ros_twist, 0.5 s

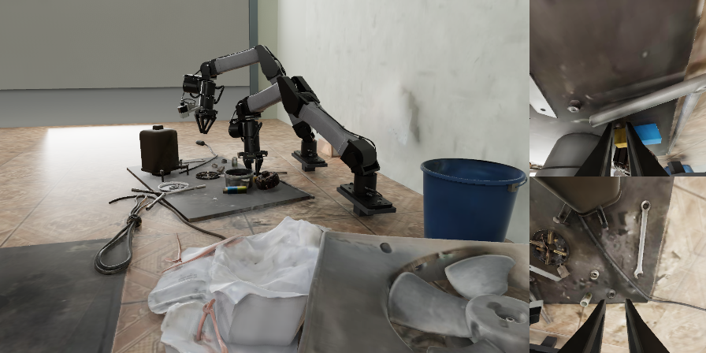R 399 -412 143, 16 5 -99, 32 -95 0, 28. L 244 -136 15, -1 19 -98, -100 1 2, 19. Camera 506 1255 410, -20 -94 -27, -98 21 0

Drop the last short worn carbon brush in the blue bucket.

right_twist: {linear: {x: 0.000, y: 0.000, z: 0.000}, angular: {x: 0.00, y: 0.00, z: 0.00}}
right_gripper: {position: 0.029}
left_twist: {linear: {x: 0.000, y: 0.000, z: 0.000}, angular: {x: -0.01, y: 0.00, z: 0.00}}
left_gripper: {position: 0.018}
